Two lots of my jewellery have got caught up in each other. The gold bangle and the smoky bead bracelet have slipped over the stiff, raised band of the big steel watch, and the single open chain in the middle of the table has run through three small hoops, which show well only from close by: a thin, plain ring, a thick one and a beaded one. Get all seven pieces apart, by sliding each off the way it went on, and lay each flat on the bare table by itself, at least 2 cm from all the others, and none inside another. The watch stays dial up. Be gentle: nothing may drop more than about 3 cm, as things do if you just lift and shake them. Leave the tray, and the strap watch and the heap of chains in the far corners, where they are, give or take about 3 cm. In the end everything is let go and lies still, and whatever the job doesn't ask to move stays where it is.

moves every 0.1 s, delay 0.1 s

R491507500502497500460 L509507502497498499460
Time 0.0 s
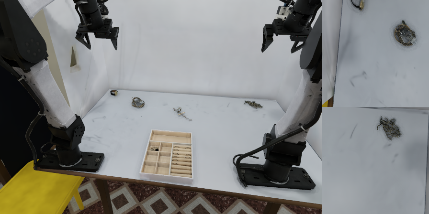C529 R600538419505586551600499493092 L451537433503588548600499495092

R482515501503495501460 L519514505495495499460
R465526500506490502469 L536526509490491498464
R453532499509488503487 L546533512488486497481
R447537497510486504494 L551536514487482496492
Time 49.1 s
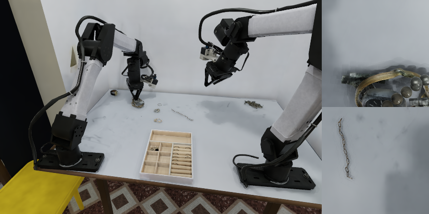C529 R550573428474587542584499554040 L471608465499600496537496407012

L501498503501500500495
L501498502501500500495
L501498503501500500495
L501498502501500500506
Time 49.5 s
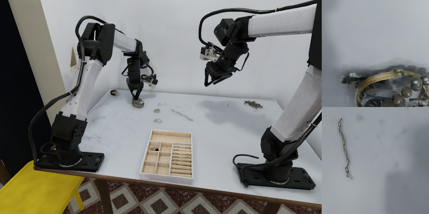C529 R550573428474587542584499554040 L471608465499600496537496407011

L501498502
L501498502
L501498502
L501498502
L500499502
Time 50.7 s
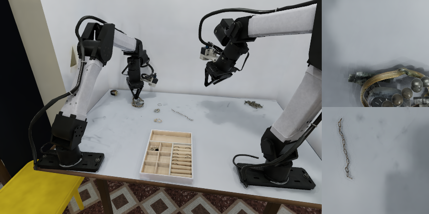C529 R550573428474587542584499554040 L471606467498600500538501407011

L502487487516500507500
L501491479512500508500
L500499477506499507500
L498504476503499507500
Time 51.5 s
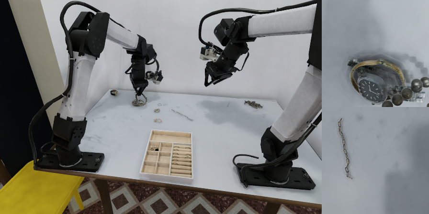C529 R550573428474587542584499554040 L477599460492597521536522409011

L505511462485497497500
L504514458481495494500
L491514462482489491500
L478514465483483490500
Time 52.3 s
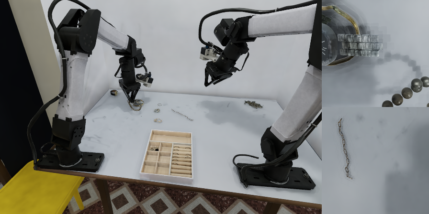C529 R550573428474587542584499554040 L466602446505600498561495421011

L464514477486477489500
L467514479486479489500
L477512481488484491500
L483511483490488492500
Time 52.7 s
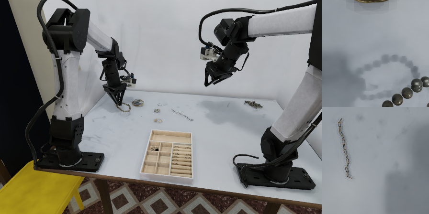C529 R550573428474587542584499554040 L453604444515599491577483438011

L486511483491489493500
L485511483491490493500
L487511484491491494500
L491510485492492494500
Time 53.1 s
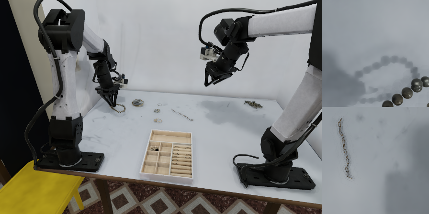C529 R550573428474587542584499554040 L448605443520597489582477448011

L496510484492495495500
L498513484492496496500
L500515484492497497500
L499518483492498497500
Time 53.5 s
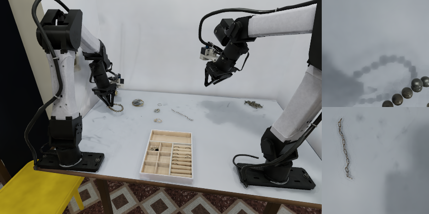C529 R550573428474587542584499554040 L446605443523597489584475451011

L498520483492497497500
L498520484492498497500
L500518486493498497500
L501517486493499497500
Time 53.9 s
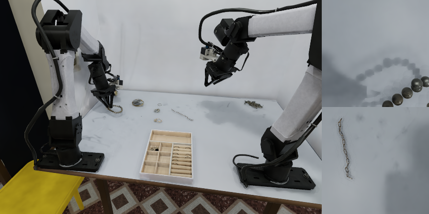C529 R550573428474587542584499554040 L445606442523597489584474452011

L501516485492499497500
L501516485492499497500
L501516485492499497500
L501516485492499497500
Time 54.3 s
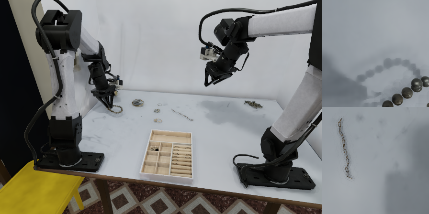C529 R550573428474587542584499554040 L445607442524596488584473453011

L501513488494499498500
L501507493497500499500
L501502498
hold
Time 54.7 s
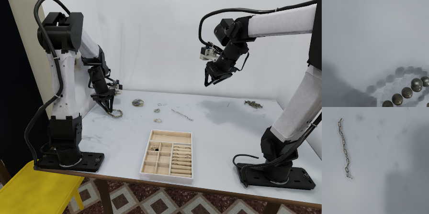C529 R550573428474587542584499554040 L446610439526595483584469455011

hold
hold
L500501500500500500534
L500501499500500500534
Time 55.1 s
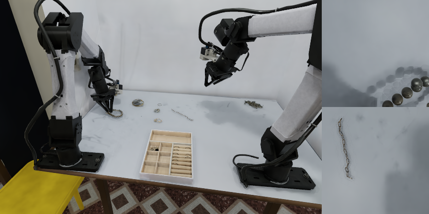C529 R550573428475587542584499554040 L446610439526595483584469455027

L500501499499500500518
hold
hold
hold
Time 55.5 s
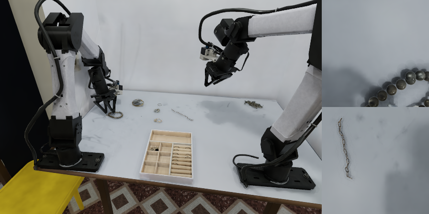C529 R550573428475587542584499554040 L446611439526595483584469455045

L500494503
L500490505
L501483507
L501477510
L510475517503491503500
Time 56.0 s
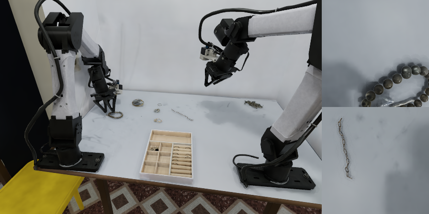C529 R550573428475587542584499554040 L446608438526595480584468456045

L520475523504482507500
L528477527504473510500
L533480527503469512500
L532484529503465513500
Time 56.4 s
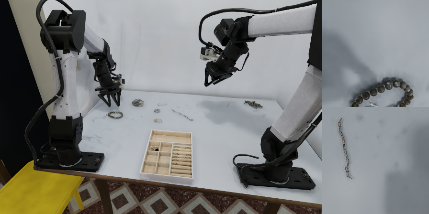C529 R550573428475587542584499554040 L453603445523597487593475472045

L531488530502462514500
L532492529501461515500
L533494530502461515500
L530494528502464514500
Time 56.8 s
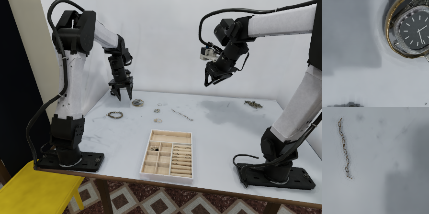C529 R550573428475587542584499554040 L466601455514599494599486504045

L525495526503466514500
L518495521503473511500
L513495517504479509500
L506494512504486507500
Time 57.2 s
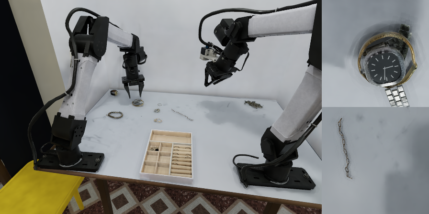C529 R550573428475587542584499554040 L473601461506600495595496531045

L502494508503492505500
L500494505503496504500
L501495504503498504500
L501495504503499504500
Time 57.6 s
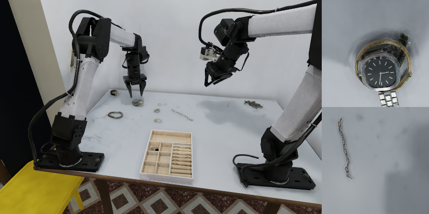C529 R550573428475587542584499554040 L473601462504600496593498537045

L501495504503499503500
L501496503502500503500
L500498502
L500499502
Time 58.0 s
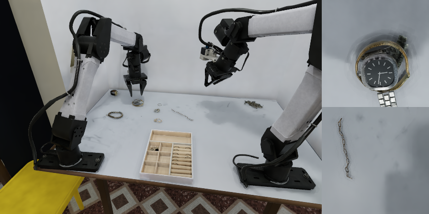C529 R550573428475587542584499554040 L474600463501600498593499538045

hold
hold
hold
hold
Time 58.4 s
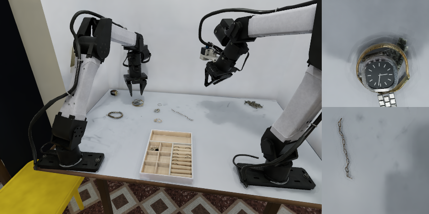C529 R550573428475587542584499554040 L474600464500600498593500538045

hold
L501510504500505499535
L501518507500509499535
L501522507499511500516
L500522505499510500500
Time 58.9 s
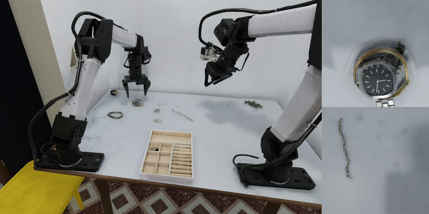C529 R550573428475587542584499554040 L474604464500600497594501533079

L499518503500507499500
L499514502501505499500
L497512497499504500500
L495514495498503500500
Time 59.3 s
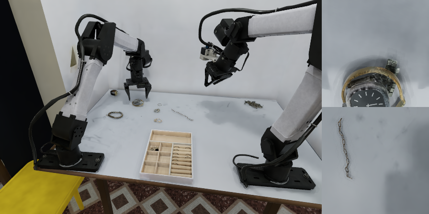C529 R550573428475587542584499554040 L475607466501600499596499529080

L496515495498502500500
L496517495498502500500
L496517494497502500500
L495516494497502500500
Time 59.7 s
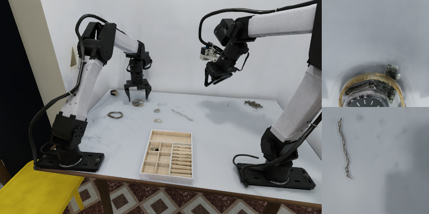C529 R550573428475587542584499554040 L475610467501600500596499529080

L495513494497502500500
L496511495
L496509495
L496509495
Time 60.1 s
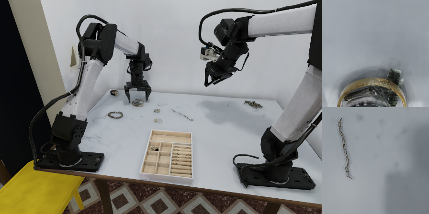C529 R550573428475587542584499554040 L475611466501600499596500529080

L496508495
L496508495
L497506496
L499503498
hold
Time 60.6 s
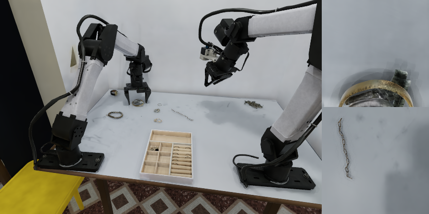C529 R550573428475587542584499554040 L474613465500600498596500527080

hold
hold
L499501500500499500495
L499500500500499500495
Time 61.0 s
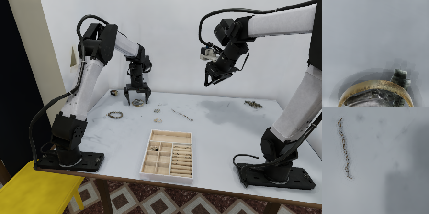C529 R550573428475587542584499554040 L474613465501600497597500526078

L499500500500499500492
L499500500500499500492
L499500500500499500492
L499500500500499501492
